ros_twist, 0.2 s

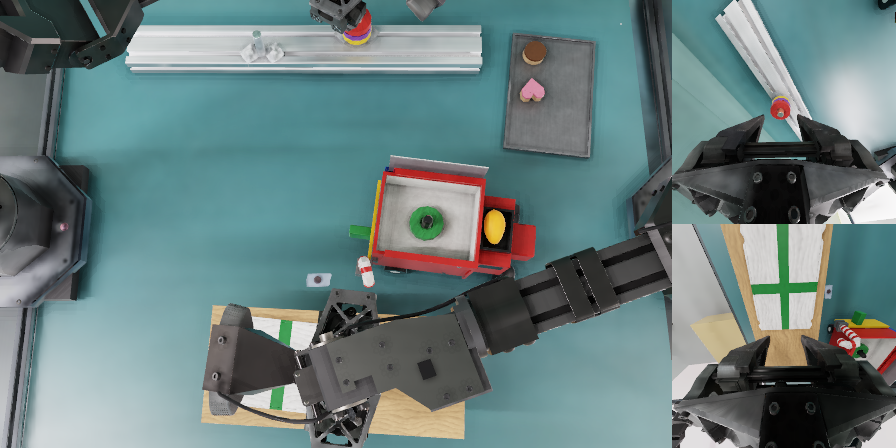R -176 6 134, 0 0 -100, 99 -11 0, 53. L 281 -7 103, 0 -1 -100, -86 50 -1, 56. Camera -167 -9 796, 23 4 -97, 1 -100 -4

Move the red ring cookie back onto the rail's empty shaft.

right_twist: {linear: {x: 0.000, y: 0.000, z: 0.000}, angular: {x: 0.00, y: 0.00, z: 0.00}}
right_gripper: {position: 0.053}
left_twist: {linear: {x: 0.002, y: 0.003, z: -0.011}, angular: {x: 0.00, y: 0.00, z: 0.00}}
left_gripper: {position: 0.056}
